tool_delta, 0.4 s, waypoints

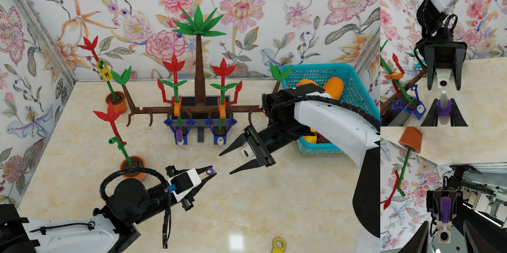R 66 518 271, -88 34 -34, 45 35 -82, 40. L 16 515 245, 89 -5 45, 44 32 -84, 16. Camera 710, -4 80 59, 100 5 0

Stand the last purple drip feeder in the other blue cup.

R501500500500500501499 L501500499501501499484
